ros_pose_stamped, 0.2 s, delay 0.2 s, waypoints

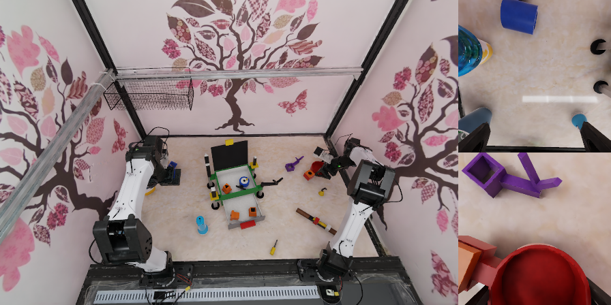R 455 -430 45, 33 38 -86, 79 -62 3, 86. L 301 315 195, 20 1 -98, 1 -100 -1, 94. Camera -125 60 888, 64 -1 -77, -3 -100 -1
right_pose: {position: {x: 0.4549, y: -0.4297, z: 0.0447}, orientation: {x: -0.866, y: -0.426, z: -0.239, w: 0.102}}
right_gripper: {position: 0.0857}
left_pose: {position: {x: 0.3014, y: 0.3154, z: 0.1953}, orientation: {x: -0.995, y: -0.003, z: -0.101, w: 0.005}}
left_gripper: {position: 0.0939}

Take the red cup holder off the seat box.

right_pose: {position: {x: 0.4463, y: -0.4256, z: 0.0309}, orientation: {x: -0.864, y: -0.425, z: -0.240, w: 0.125}}
right_gripper: {position: 0.0451}
left_pose: {position: {x: 0.3008, y: 0.3153, z: 0.1954}, orientation: {x: -0.995, y: -0.004, z: -0.100, w: 0.004}}
